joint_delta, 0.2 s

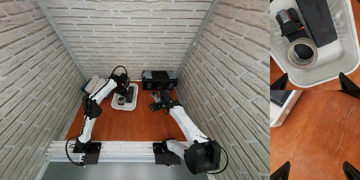R joints 9 70 55 -45 -8 -14, 298 -238 161, 45 20 -87, 42 -91 1, 93. L joints -31 133 136 -84 0 -2, 409 58 154, 11 -8 -99, -49 -87 1, 93. Camera -47 -57 800, 63 0 -78, 0 -100 1

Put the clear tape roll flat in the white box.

done
